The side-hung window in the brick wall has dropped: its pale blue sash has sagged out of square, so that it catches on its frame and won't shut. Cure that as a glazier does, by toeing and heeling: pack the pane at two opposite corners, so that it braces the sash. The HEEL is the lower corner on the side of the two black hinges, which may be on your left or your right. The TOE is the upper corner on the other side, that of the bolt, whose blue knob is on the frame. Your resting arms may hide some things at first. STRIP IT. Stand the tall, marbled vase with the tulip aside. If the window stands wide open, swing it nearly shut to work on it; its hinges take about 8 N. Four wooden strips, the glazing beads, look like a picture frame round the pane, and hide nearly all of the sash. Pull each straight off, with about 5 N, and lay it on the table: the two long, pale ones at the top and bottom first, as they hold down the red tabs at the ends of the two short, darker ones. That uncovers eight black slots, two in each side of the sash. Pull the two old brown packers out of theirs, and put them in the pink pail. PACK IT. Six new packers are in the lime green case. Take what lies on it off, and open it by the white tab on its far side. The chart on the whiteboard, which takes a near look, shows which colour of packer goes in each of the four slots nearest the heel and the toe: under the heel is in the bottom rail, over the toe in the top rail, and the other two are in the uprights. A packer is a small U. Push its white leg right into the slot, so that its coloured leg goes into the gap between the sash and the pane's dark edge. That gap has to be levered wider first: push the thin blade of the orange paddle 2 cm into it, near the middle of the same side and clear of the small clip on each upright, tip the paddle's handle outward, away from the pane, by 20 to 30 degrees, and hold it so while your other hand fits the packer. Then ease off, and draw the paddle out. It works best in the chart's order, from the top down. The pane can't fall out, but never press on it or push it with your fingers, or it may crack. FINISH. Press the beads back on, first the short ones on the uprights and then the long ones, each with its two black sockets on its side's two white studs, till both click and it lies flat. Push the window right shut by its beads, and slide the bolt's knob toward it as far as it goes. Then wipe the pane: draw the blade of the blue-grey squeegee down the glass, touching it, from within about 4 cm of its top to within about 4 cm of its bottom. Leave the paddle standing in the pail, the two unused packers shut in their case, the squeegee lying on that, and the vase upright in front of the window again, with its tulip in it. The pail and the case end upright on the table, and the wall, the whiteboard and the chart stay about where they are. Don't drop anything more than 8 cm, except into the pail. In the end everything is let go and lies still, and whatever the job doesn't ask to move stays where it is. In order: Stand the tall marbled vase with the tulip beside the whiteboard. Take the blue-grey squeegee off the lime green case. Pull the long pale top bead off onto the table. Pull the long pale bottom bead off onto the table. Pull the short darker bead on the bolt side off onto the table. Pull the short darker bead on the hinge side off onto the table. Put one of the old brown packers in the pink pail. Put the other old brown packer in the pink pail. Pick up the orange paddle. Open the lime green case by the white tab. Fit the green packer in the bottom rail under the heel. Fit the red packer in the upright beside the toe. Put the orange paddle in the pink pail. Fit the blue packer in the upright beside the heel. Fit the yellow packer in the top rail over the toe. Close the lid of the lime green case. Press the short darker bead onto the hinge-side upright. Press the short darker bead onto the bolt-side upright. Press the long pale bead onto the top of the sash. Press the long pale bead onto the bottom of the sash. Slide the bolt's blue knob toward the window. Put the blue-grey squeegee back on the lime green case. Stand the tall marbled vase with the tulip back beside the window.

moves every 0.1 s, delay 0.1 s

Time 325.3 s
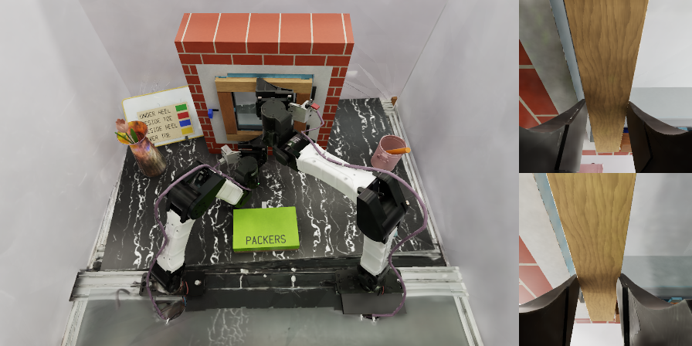C559 R504648413505501600501600499039 L502707412506499600499400499039

R500499501502500501539 L500499501500500500540
R499497500502500501506 L501498500501500500507
R499496498 L502499500
R498496498 L503499499
R499496498 L503498500
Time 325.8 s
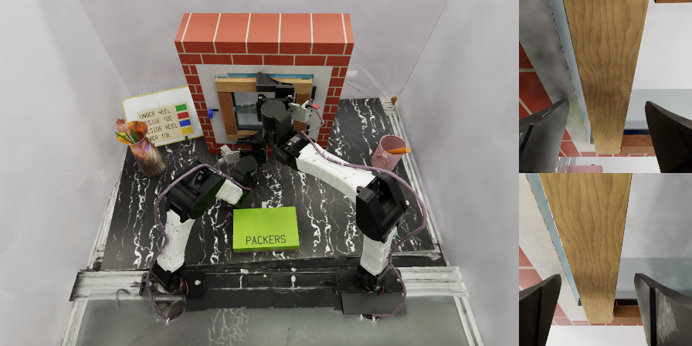C559 R504648414505501600501600499079 L502707413505499600499400499080

R499498498 L502498500
R498500489 L502497491
R497502480 L501495481
R498504471 L500494473
R500498464 L497490467
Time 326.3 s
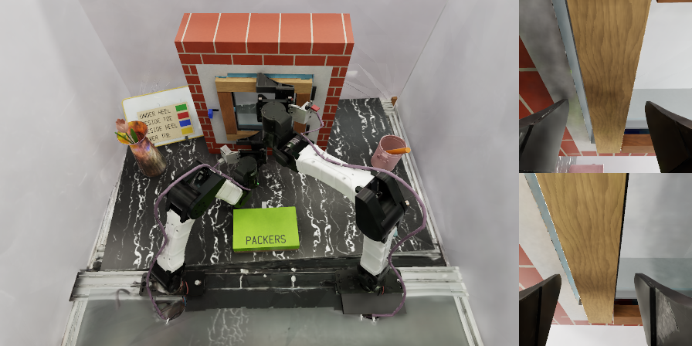C559 R503650413505500600501600500079 L502708411506501600500400501080

R512492462500498498500 L488475466502499498500
R523494463498496495500 L476462469504498497500
R532502469495494491500 L464458475505497496500
R534509473493492489500 L458460481504498497500
R533517478491490486500 L454466486503498498500
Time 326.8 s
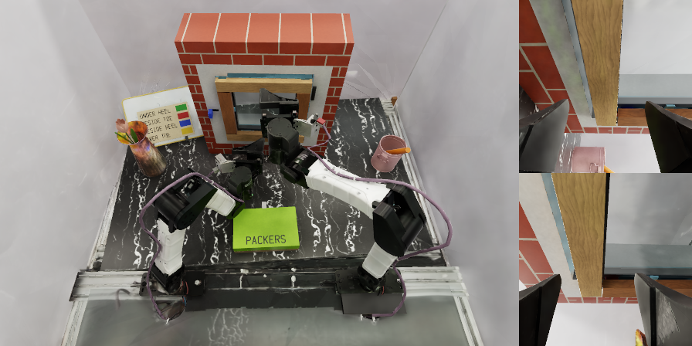C559 R507652400502502600506600497079 L497704400508502600501400502080

R531525480490489485500 L452470491
R529529479489488483500 L456474493
R527530478488487483500 L460479494
R527529477488487484467 L461483496498502502460
R527529476488487484467 L462485498498503502460
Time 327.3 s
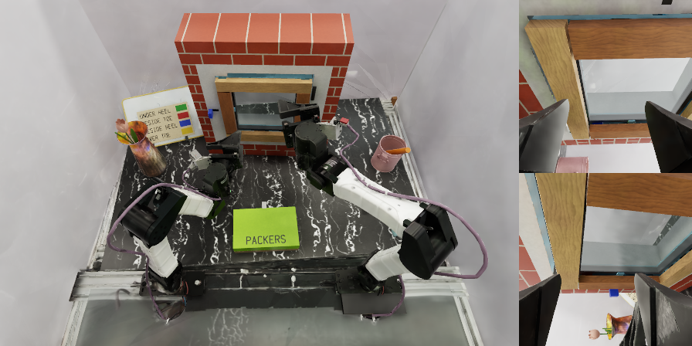C559 R521658395493512599521597490075 L479691399503497600498400497075

R527531476488487484475 L463486500497503502460
R527533475488487483500 L464487503497504502460
R527534475488486483500 L465489505496504502463
R527534474488486484500 L467489507497504502480
R527534474487486484500 L470486511497505502500
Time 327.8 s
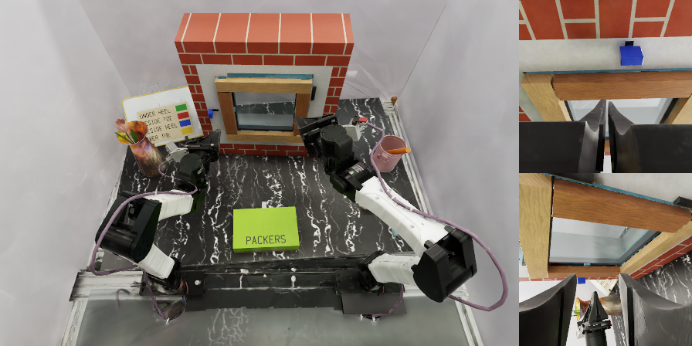C559 R533665389485524596538591483046 L462684402502497600499400497000

R527534473487486484500 L472480515499505501500
R525533473488486484500 L474476516500505501500
R527535471487486483500 L484480516500505500500
R528536470487485483500 L494486516500505500500
R526534472487486485500 L502492514500504500500
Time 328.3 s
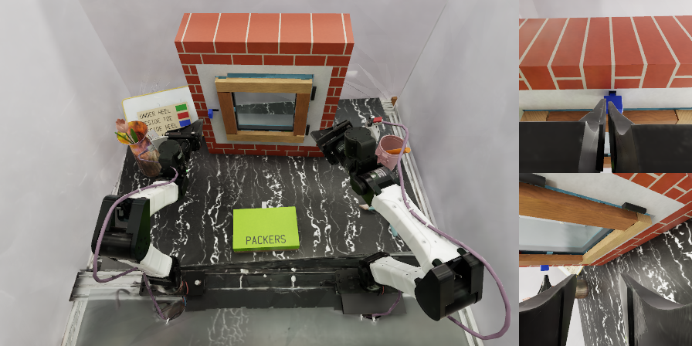C559 R546674382480538590555581478046 L449678409503498600500400498000

R526535471487485485500 L505500514499503500500
R526535469486485485500 L505504514
R524533470487485486500 L504501512
R525533469487485486500 L506498508
R525533468487484485500 L509497503
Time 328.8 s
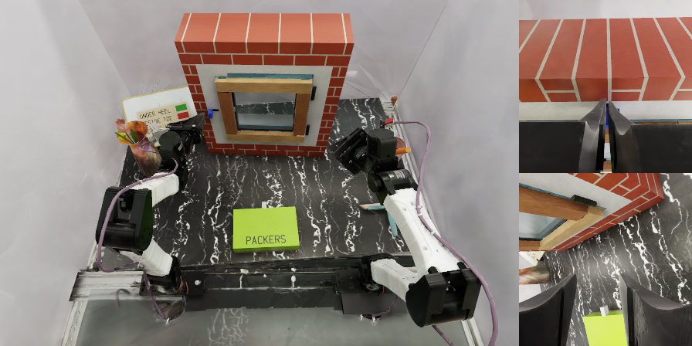C559 R559683376479552583570567476046 L450677415505499600500400499000

R523531469488485487500 L511497501
R525531469488485486500 L511498500
R526531468488485486500 L513498500
R524529470488486487500 L511498500
R525530470487486487500 L510498500
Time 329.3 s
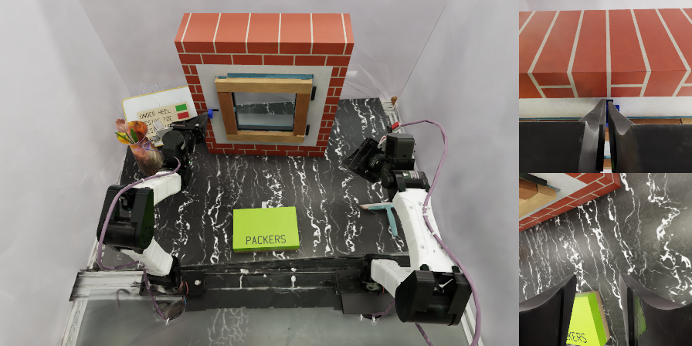C559 R572692369480565574583551478046 L454677415507499600500400499000

R525532470486485487500 L510498501
R524529472487486488500 L511498500
R525528471488485488500 L514498500
R525527471488485488500 L516498499
R524525473489486489500 L516498499
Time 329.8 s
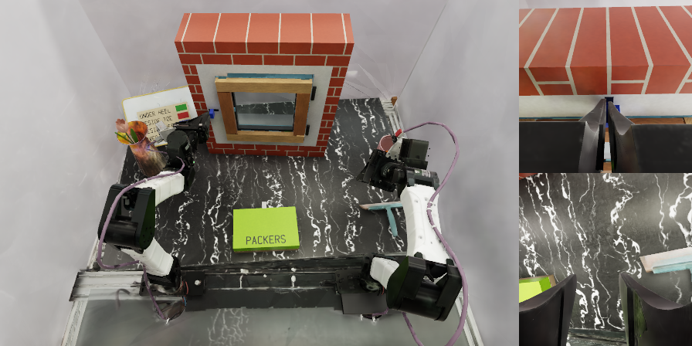C559 R585702361485577562594531484046 L456677415504499600500400499000

R525527472487486489500 L513498499
R526528471487486489500 L509498499
R524526472487487489500 L507498499
R526527471487487488500 L507498500
R527529470486487488500 L507498500
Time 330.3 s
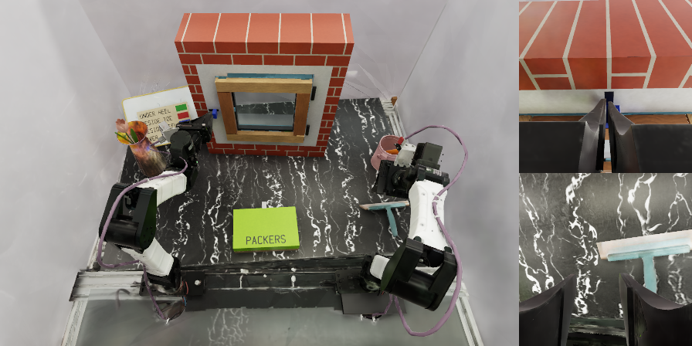C559 R596709355490585552598516492046 L457677415504499600500400499000

R525529470486488489500 L507498500
R522530472487490490500 L506498499
R517529476489491492500 L505498499
R514527479490492494500 L505498499
R511520486493494495500 L504498499
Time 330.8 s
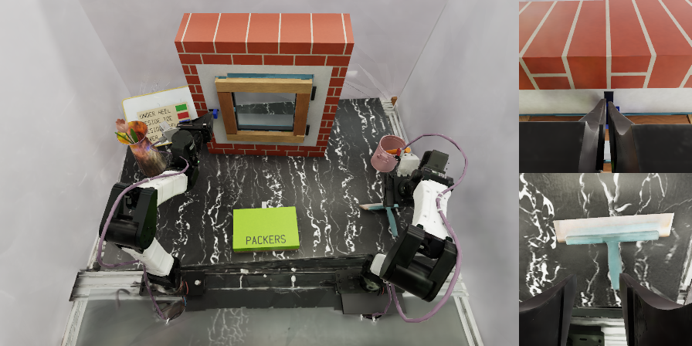C559 R606718348497591541600502503046 L458677415503499600500400499000

R506518491495496497500 L504498499
R502516495497497499500 L504498499
R499517495 L504498498
R498516496 L504498499
R498514496 L504498499
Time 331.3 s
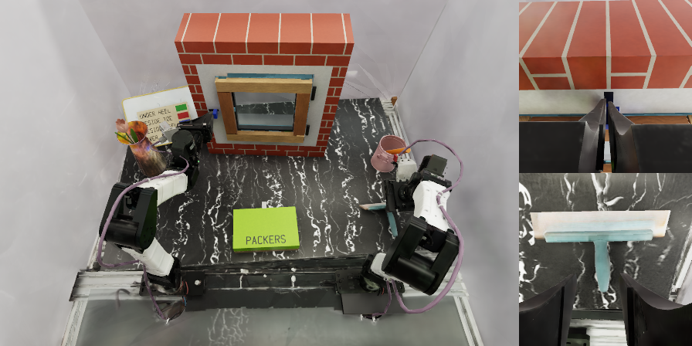C559 R609724347499593537600498508046 L458677415503499600500400499000

R498513496 L504498499
R497513496 L504498499
R497512495 L504498499
R496509494 L504498499
R496507494 L503499499
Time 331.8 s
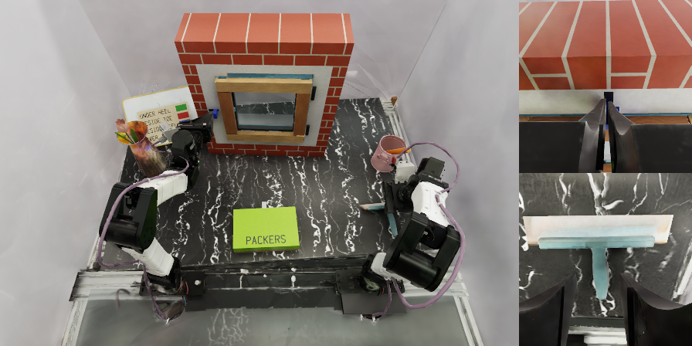C559 R610727348499593538600498508046 L458677415503499600500400499000

R496505494 L504499499
R495505493 L503499499
R495505493497501502500 L503499499
R495505492497501502500 L503499499
R495504493497501502500 L503499499
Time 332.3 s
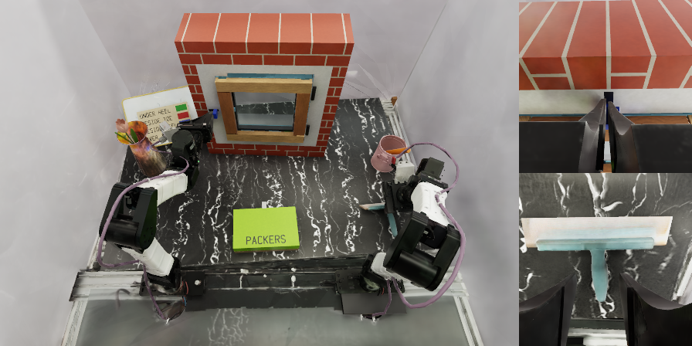C559 R610728348499593538600497508046 L458677415503499600500400499000

R496503494 L503498499
R497501496 L503499499
R497501496 L503499499
R497501497 L503499499
R498501497 L503499499
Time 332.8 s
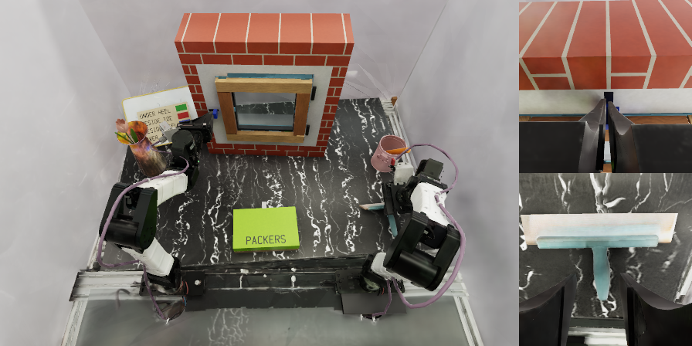C559 R609729347499593537600498508046 L458677415503499600500400499000

R498500498 L503499499
L503499499
L502499499
L502499499
L502499499
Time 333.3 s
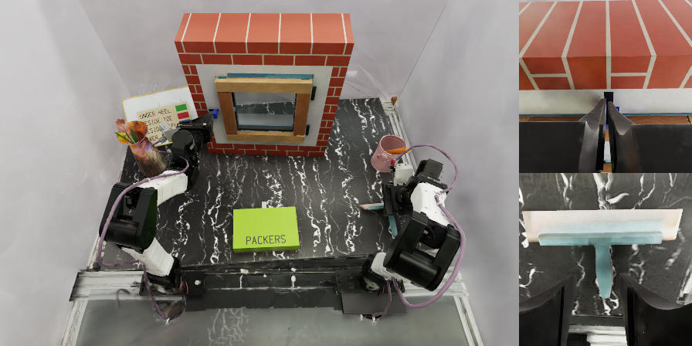C559 R609729346498594535600499507046 L458677415503499600500400499000

L503499499
R500505504 L495499498
R500510507501499499500 L488499496
R501515509 L485499490
R502516513 L482499484
R503511514503498498500 L481500483
R504507514504499498500 L480501483499497500500
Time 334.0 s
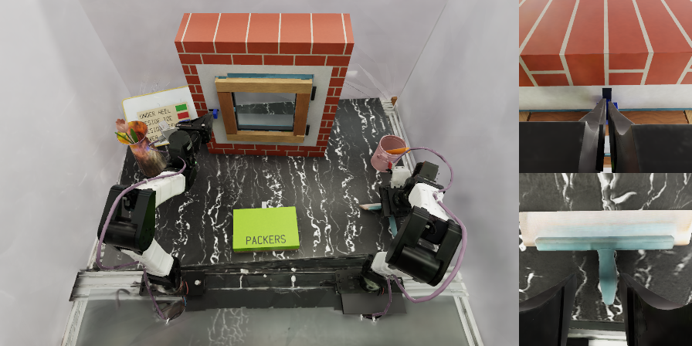C559 R608734346497594533600501507046 L458676413508499600500400499000

R504504513504499498500 L480504486499496500500
R504505512503499498500 L480507487498495500500
R503505511503499499500 L478509488498493500500
R503505510503499499500 L470511492497489500500
R503505510503499499500 L465512494497486500500
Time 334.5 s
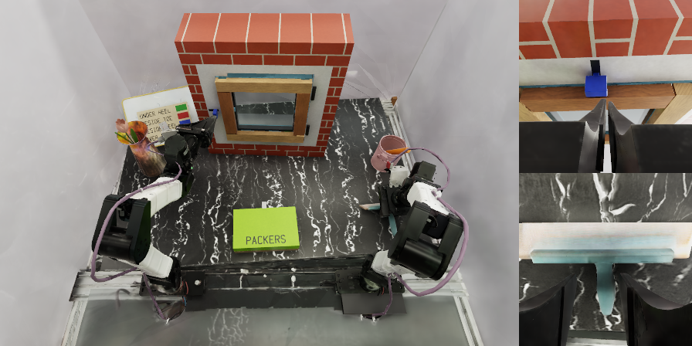C559 R608736348497594534600500508046 L461674407518497598499400497000

R502504510503499499500 L464511495497485500500
R502503509503499499500 L463511498497484500500
R501501508503499499500 L463512502497484500500
R502500508 L463514504496483500500
R502500508 L463515505496483500500
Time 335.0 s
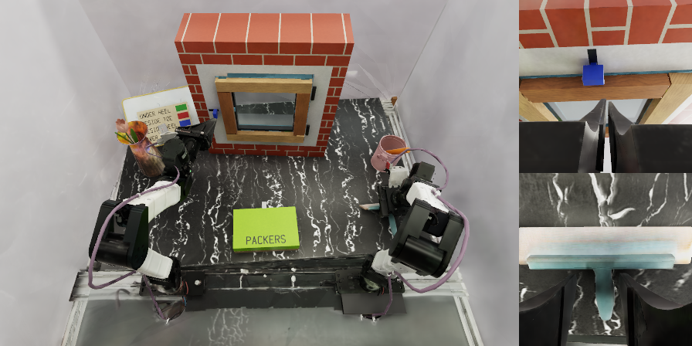C559 R608737348497594534600500508046 L462673404520496598499400496000

R502500507 L463515505496483500500
R501500506 L463515505496483500500
R500500505501499499460 L467512505497484500500
R500500503501499500460 L469505506498485500500
R500500501500500500466 L474501506499487500500
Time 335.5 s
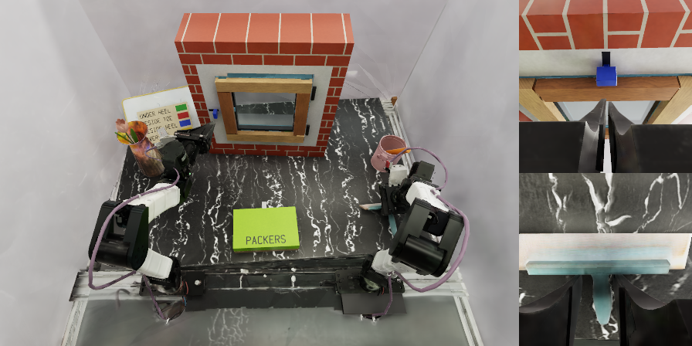C559 R609737350498593536600499509028 L459677404516499599500400499000

R500500500500500500479 L482500505500490500500
R500500500500500500479 L489502504499493500500
R500500500500500500479 L494503503499496500500
L497503502
L499503501
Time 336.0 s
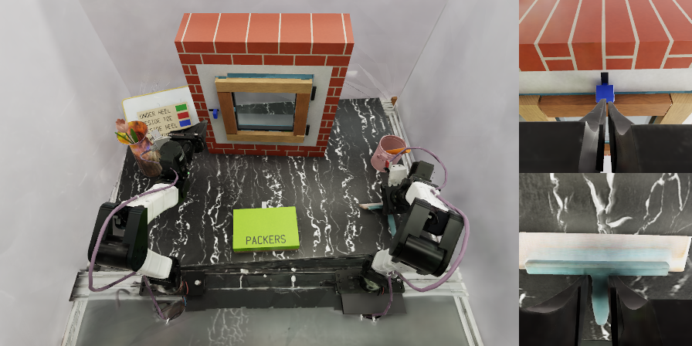C559 R609737350498593536600498509021 L453676405506499600500400499000

L501503500
L501502500
L501502500
L501502500
L501502500
L501502500
L501502500
hold
L501502500
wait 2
R500485500 L492505496499499508540
R499471500 L482510491498497516540
R490461503502500500490 L476513488497496521540
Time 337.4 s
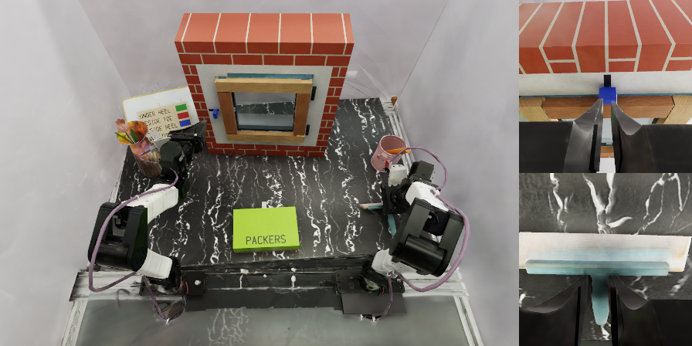C559 R609737350498593536600499509021 L452678405505500600503400500022

R481452508506501500490 L474509485498496524540
R479459508506501500490 L483500487500498520540
R473464507507502500490 L486501488500499519535
R470469508507504501490 L487503489499499518512
R464468510508504501490 L485506489499498519507
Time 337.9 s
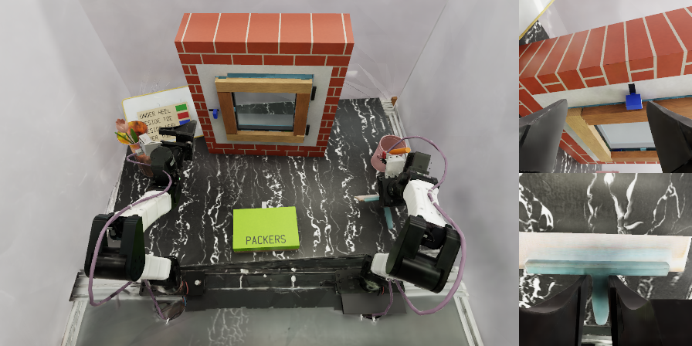C559 R601725353497591541599498511021 L443683401499505600526403505086

R475473508507505500490 L488502491500499515500
R476473509508506500490 L489501491500499515500
R476472510508507500490 L487501491500499516500
R470467513510506499490 L484502489499498517500
R477470513510505499490 L488500491500499514500
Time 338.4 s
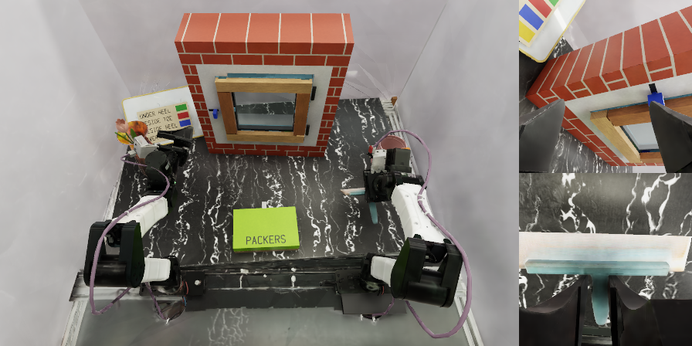C559 R588719356495588547599499511021 L437686398494507600543410509089

R479468514511507499490 L489501491500499514500
R478467515512508499490 L488502491500499515500
R472463518514508499490 L484504489499498517500
R478465518513506499490 L488499491500499514500
R480463519514508500490 L488498491500499515500
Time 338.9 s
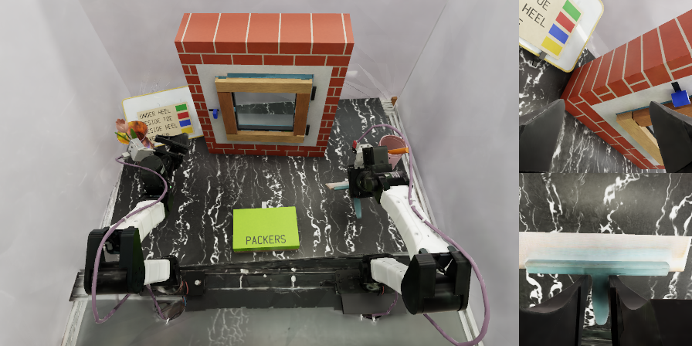C559 R574713359495584553599499511021 L431690395490508599557419513089

R479462521515508500490 L488500491500499516500
R472459523516508499490 L484504490499499518500
R478464521515506500490 L488502492500499514500
R480464522515508500490 L488499492501499514500
R479465523514509500490 L488498492501499515500
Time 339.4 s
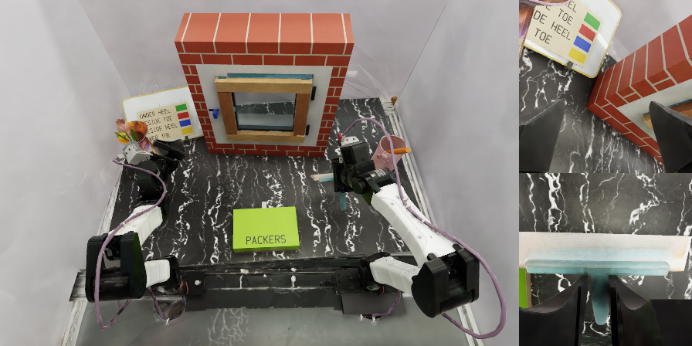C559 R563706362495579562599498510021 L425693391486510598570431517089

R472461525516509500490 L484498491501499518500
R477464522514507501490 L488494493503499514500
R479464521515508501490 L488493493503499515500
R478463522515509501490 L488492493504499516500
R471459524517508501490 L484492492504499518500
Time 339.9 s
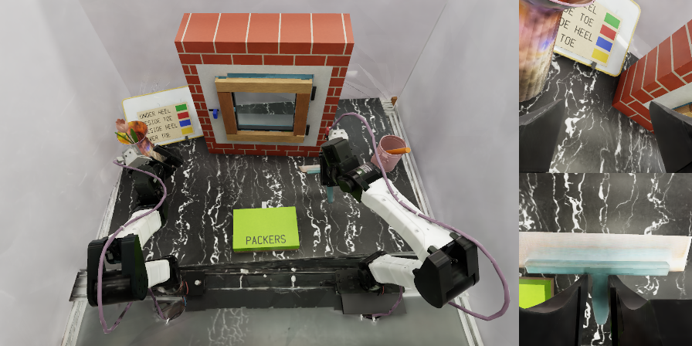C559 R553700366498573568600496507021 L420697388482512598580444522089

R477464521515507501490 L488489495505499514500
R479463521515508502490 L488489495505499515500
R479460522516509502490 L487488495505500516500
R471456524517508502490 L483491493504499519500
R477462519515507502490 L487489495505499515500
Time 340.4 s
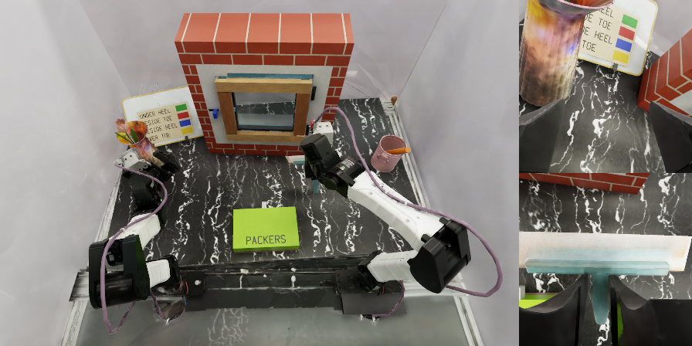C559 R541693371499566575600495505021 L414700385477511597588459525089

R478462519515507502490 L489488496505500515500
R478461519515508502490 L488489495505500516500
R471456522517508502490 L484492493504499518500
R477462518515507502490 L488492496504499515500
R479462518515507502490 L489492498504500515500
